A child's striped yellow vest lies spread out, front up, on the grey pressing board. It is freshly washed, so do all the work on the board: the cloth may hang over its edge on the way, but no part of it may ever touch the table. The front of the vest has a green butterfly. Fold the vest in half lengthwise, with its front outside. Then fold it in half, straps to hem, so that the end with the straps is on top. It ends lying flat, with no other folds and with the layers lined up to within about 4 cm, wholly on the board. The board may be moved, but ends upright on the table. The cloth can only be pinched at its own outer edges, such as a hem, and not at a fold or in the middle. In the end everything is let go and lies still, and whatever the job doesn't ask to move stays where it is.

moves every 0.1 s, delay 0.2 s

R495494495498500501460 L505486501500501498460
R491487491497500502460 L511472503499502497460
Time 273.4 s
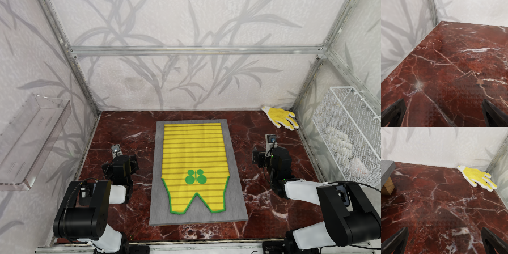C549 R585695388510536593599486494092 L422705377462544581592508539092

R487480487496500502476 L515458505500503496476
R486473487497501503500 L519451509501504494500
R488474487496502503500 L522459506497505493500
R489479485494503503500 L523468503494505493500
R487484481492504503500 L531476503493505493500
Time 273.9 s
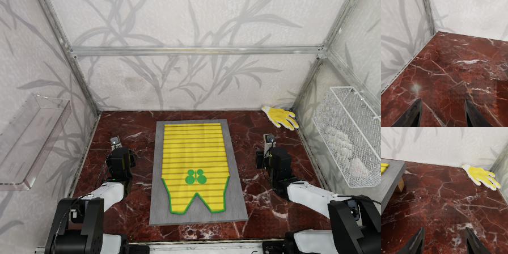C549 R579689384506540592599488498052 L426690380466543584593503536051

R484486478491504503500 L537481504493505492500
R484487477491504503500 L539485505494505491500
R487490477491505503500 L538489506495504492500
R489493477491505503500 L538495508496503492500
R489493477492505503500 L541499510496502493500
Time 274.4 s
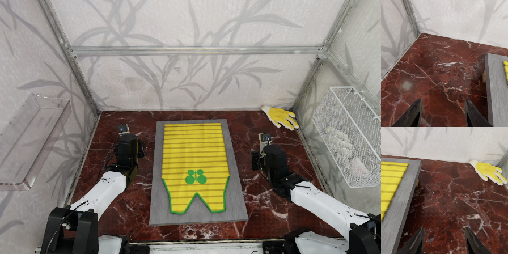C549 R571685377503548588600491501052 L439681383477549584596497528051

R490493479493505503500 L541498511496501493500
R490491480495506503500 L540494512498500493500
R491490482495506503500 L539491512499500493500
R491489482496506503500 L539492512499500494500
R492488483497506503500 L540494512499500494500
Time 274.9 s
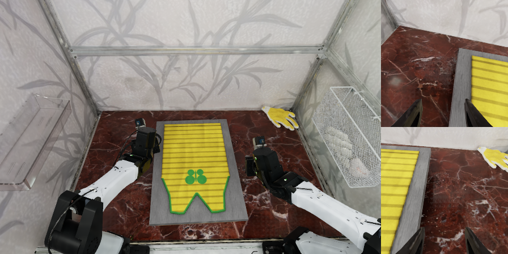C549 R563685367501559581600495502052 L458680388489555583597490520051

R492489483497505503500 L540494513499500494500
R492489483497505502500 L539495512499499494500
R492489484497505502500 L539494513499499495500
R491489484497505502500 L540494513500499495500
R491491484497506502500 L540495513500500495500
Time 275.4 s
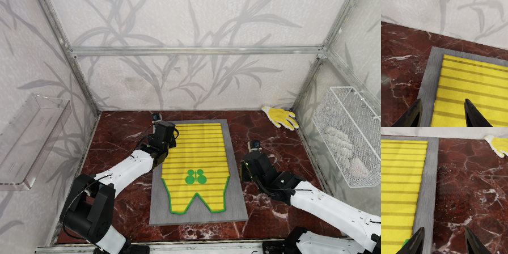C549 R556683360499564577600498502052 L476680393497558582597483515051

R491494484497506502500 L540496512499500495500
R491494483497505501500 L540497513499500495500
R490494483497505501500 L541497513499500495500
R489494483497505501500 L541498512499500496500
R489494483497506501500 L541500512499500496500
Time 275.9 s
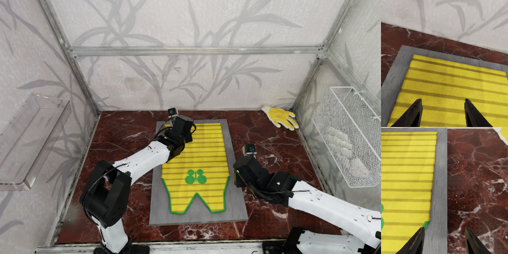C549 R550683352497569572600501503052 L494679399504558581597477511051

R489496482498506501500 L541501512499500496500
R489497482498506501500 L541503512498500496500
R489498482498506501500 L541504512498500496500
R489499483499506501500 L541506511498500496500
R488500483499505501500 L541508510498500497500
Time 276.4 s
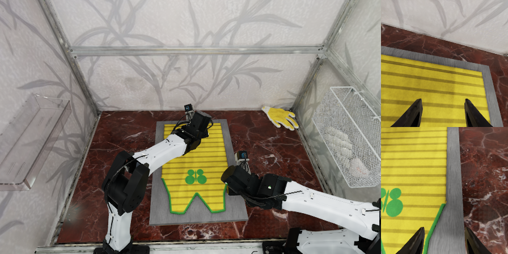C549 R542684343496574567600504502052 L511680405511559580596472508051

R489500484500505501500 L539509509498500497500
R494497490501505501500 L528507506
R495496493501505500500 L522507505498500499500
R496495495502505500500 L518506505499500499500
R495495495502504500500 L519504506
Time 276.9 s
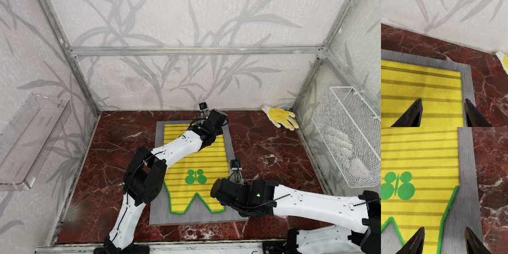C549 R536687336495577563600505501052 L525683409515559579595468506051

R497495496502504499500 L518506504499500499500
R499494498503504499500 L517506502
R499494499503503499500 L514505501
R500494499503502499500 L512505501499500499500
R500494500503502499500 L511505501
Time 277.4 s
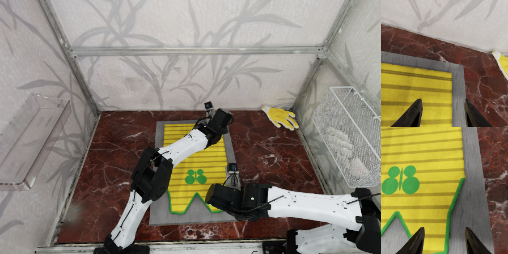C549 R533688333495579562600507499052 L531684411516559579594467505051

R499494500503502499500 L511505502
R499494499503502499500 L511505502
R500493500503502498500 L509504500
R502492502504502498500 L506504499
R503492503504502498500 L504503499
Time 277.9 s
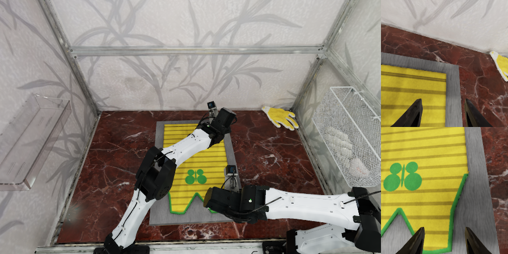C549 R531689331495579561600507499052 L534684412517559579594466505051

R504493504504502498500 L503503500
R504493504504502498500 L503503500
R504492504504502498500 L503503500
R503493503503501498500 L503503499
R502495502503501499500 L502502499
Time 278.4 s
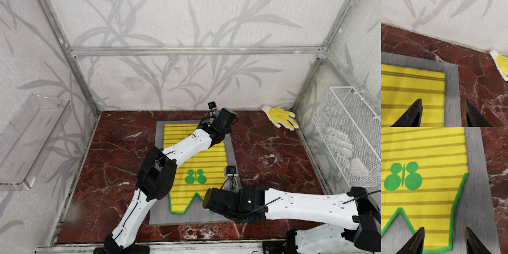C549 R531689331496579561600507498052 L535685412517559579594466505051

R502498502
hold
L498499501
L498499501
L498499501
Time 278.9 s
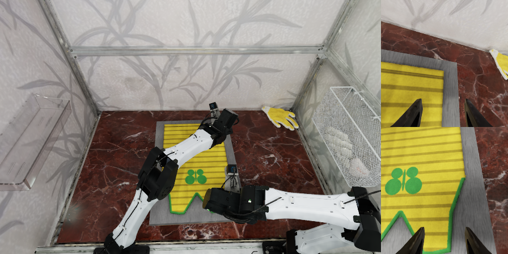C549 R532687332497577564600506497052 L536686412517560578594466505051

hold
hold
R501508497499500500481 L505506503500501499481
R502514494499501500481 L511512505499503499481
R502521494499501500489 L513519506500503499489
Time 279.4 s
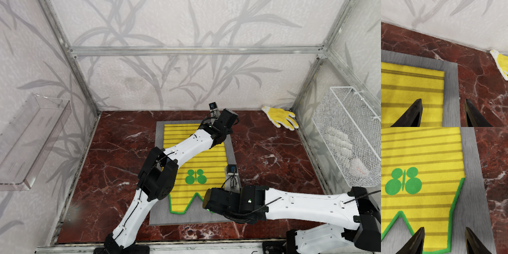C549 R532687332497577564600506497047 L536685412517560578594466506047

R502525494 L513522505500504499500
R501520497 L511517502500504499500
R499517498 L509514501500504499500
R497514499 L507514499500503499500
R498515499 L507516498500503499500
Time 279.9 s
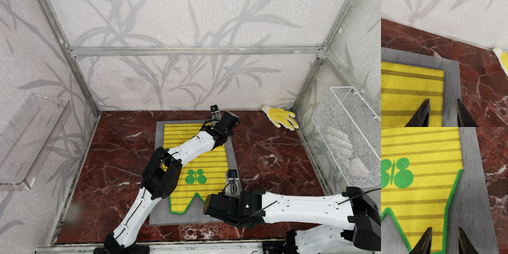C549 R533694331499577563600505496033 L538691414517560578594466505033

R498511499 L506516497499503500500
R498511499 L505516497499503500500
R498511499 L505516497499503500500
R500513499 L505517497499503500500
R500513499 L505517497499503500500
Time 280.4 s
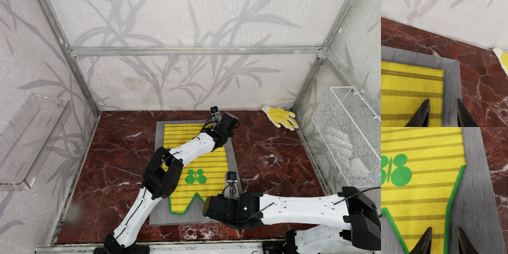C549 R533697331498577563600506496033 L538694414518559579594465505033

R500510499 L505515497499503500500
R499507499 L504513497499503500500
R500505499 L505511497499503500500
R500505499 L505510497499503500500
R501505499 L504509497499503501500
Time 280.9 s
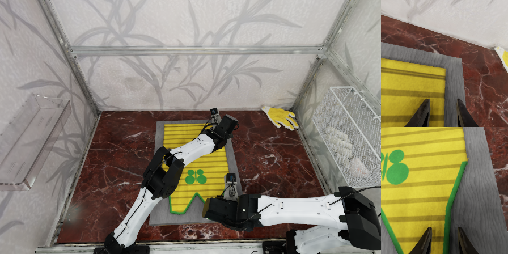C549 R533699331498577563600506496033 L538696414518559579594465505033

R501505499 L504510496498503501500
R501504499 L504509496498503501500
R500502500 L503507497499503501500
L502504498
L501504498
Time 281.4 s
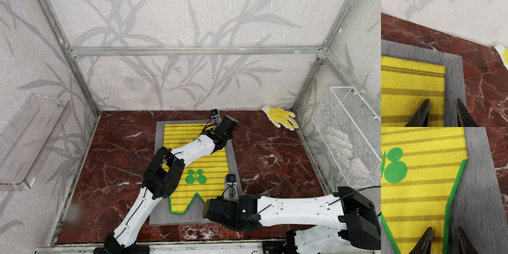C549 R533700330498577563600506496033 L539697414519559578594465504033

L500503497
L499504497
L499503497
L499503498
L498503498
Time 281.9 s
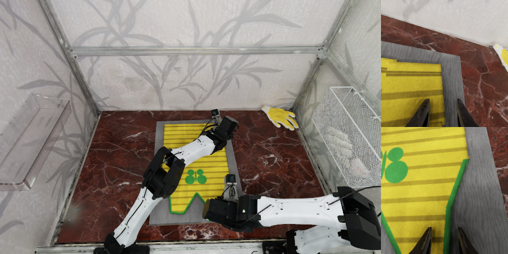C549 R533700330497577563600507496033 L540697414520558579594465502033

L498503498
L499503498
L499503498
R501500500500501499467 L498503498498500501468
R501500500500501499467 L499503498498500501468
R501500500500501500486 L499501499499500500486
R500499499500500500490 L499499501500499500493
R500499499500500500490 L499499501500499500493
R500499499500500500490 L499499501500499500493
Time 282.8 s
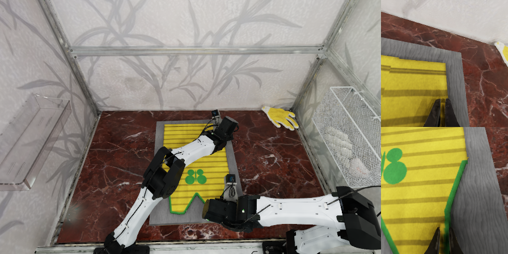C549 R533700331498577564600506495011 L539698414520560577594466502008

R499494499 L499493501
R498488499 L498487501
R496479499 L497478501
R494470500 L497469502
R495475500 L498469503502499497493
R498484500 L500470505504499496493
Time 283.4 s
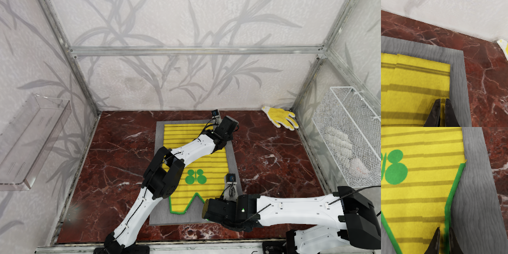C549 R533698330499577564600505495011 L539698413518563576595468503008

R501492500 L501470507506499495493
R500493500 L501469508506499494493
R498493500 L502469508506499494493
R497493501 L502470508506499494493
R497493501 L502470507506499494493
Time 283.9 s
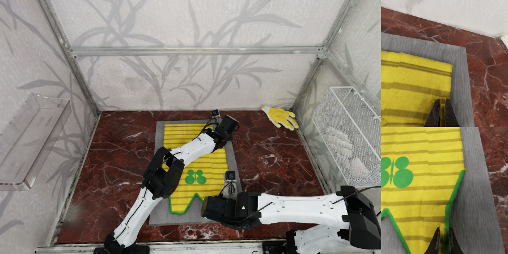C549 R532695330500577564600504495011 L538699412518565574595470503008

R497493501 L503471506506499495493
R498496500 L503474505506499495493
R499498500 L503480505505499496493
L501489504503499498493
L500498503
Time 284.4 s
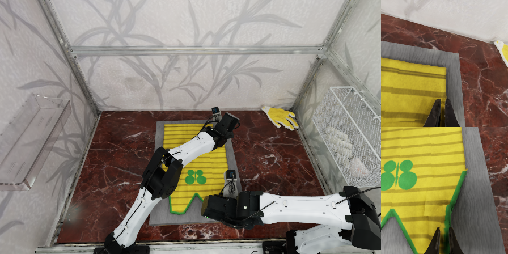C549 R532693330498577564600507495011 L539692412520562576594467502008

L500503502
L499505501
L499505501
L499505501
L499505500
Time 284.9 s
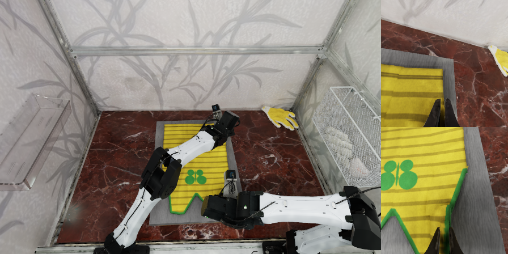C549 R531693330498577564600507495011 L539690413521560577594465502008

L500505500
L500505500
L500505500
L500505500
L502516500
L504526500
L503527500
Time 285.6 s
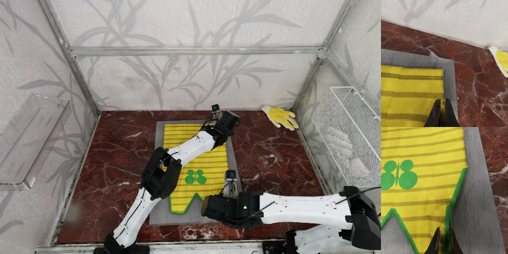C549 R531693330498577564600507495011 L539690413520560578594466502007

L501528499498500502522
L499526498497500502522
L498521498497500502517
L498520498497500502500
L498511497497500503500
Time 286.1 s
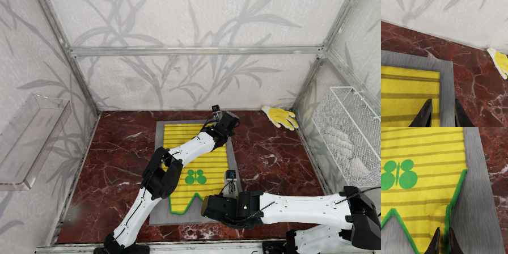C549 R532693330498577564600507495011 L540691414521557579593463502028

L498502497497500503500
L496492497497500503522
L494482497497500503522
L493490496497500503513
L494499495496500503500
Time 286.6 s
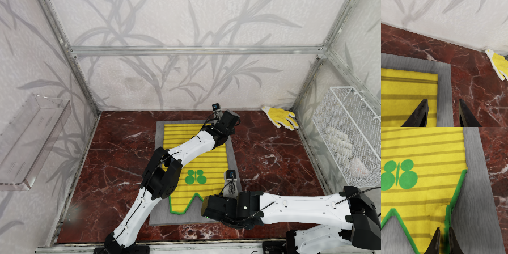C549 R532693330498577564600507495011 L540687415521557579593463502043

L494506494496500503500
L496504495497501503500
L497502496498501502500
L497502496
L498501496
